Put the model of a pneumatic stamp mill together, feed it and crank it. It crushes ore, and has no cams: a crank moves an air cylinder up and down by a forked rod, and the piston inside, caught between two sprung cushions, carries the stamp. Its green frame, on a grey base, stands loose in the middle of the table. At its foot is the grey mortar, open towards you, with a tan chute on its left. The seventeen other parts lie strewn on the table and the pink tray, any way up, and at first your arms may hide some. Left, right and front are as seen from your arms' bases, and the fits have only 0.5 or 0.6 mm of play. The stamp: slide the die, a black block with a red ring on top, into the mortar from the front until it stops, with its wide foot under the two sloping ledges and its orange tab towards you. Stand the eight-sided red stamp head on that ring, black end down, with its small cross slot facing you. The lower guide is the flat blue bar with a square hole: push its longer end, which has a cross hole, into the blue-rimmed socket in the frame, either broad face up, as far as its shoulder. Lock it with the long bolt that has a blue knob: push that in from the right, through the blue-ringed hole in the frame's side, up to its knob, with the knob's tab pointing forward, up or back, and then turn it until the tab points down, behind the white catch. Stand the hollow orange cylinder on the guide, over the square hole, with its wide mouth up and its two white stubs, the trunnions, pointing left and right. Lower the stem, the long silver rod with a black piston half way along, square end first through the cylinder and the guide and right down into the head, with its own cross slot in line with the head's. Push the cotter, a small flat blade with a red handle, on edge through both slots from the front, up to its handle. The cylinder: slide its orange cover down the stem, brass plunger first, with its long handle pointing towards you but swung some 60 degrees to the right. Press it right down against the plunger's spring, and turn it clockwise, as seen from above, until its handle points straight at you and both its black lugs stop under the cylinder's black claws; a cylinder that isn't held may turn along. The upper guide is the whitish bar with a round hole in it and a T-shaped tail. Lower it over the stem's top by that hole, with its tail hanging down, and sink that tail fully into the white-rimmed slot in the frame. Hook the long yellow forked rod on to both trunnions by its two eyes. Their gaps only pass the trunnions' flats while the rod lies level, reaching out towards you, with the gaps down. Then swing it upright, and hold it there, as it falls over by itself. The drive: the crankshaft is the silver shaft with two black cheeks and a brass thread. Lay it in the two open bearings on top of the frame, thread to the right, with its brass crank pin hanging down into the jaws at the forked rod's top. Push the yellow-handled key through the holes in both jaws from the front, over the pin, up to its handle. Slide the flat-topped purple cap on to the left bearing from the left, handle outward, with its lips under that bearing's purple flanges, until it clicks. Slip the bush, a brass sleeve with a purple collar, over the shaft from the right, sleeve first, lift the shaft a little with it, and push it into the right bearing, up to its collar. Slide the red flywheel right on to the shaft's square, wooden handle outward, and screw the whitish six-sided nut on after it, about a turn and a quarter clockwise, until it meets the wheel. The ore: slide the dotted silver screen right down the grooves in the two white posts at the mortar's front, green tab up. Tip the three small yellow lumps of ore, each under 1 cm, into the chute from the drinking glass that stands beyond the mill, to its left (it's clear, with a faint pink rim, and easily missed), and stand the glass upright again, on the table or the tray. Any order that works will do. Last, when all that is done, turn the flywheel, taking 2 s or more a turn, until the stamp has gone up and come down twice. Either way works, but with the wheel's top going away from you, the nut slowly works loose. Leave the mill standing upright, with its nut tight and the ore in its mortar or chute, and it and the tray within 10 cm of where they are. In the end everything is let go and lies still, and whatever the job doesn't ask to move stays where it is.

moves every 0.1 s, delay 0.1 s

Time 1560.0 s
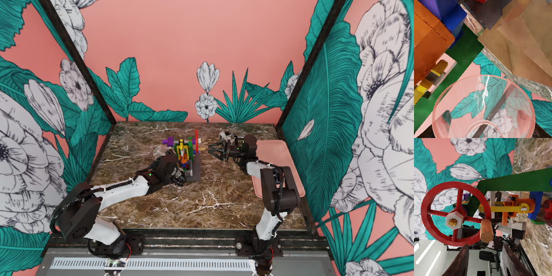C551 R503671373401504510504600505038 L451695369480541589433561457079

L497505498
L497505498
L498505498
L498505498
L498505498
L498505498
L498505498
L498504499
L498504499
L499503499
L499503499
L496504498497500498500
L494504497496500495500
L491508496493500489500
L489510495491501484500
L488510494490501478500
L492509493490502474500
